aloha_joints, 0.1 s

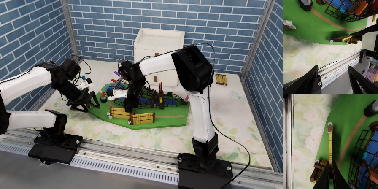R joints 57 109 78 -45 -11 -42, 197 48 77, -3 30 -95, 99 15 2, 8. L joints -13 42 32 -61 29 -16, 125 193 121, 17 -55 -82, -9 -84 54, 75. Camera -467 -153 704, 77 15 -62, 20 -98 0
[-0.230, 0.727, 0.563, -1.068, 0.515, -0.278, 0.82, 0.992, 1.899, 1.365, -0.790, -0.189, -0.733, 0.08]

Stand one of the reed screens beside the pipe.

[-0.230, 0.727, 0.563, -1.068, 0.515, -0.278, 0.82, 1.008, 1.928, 1.413, -0.840, -0.150, -0.718, 0.00]
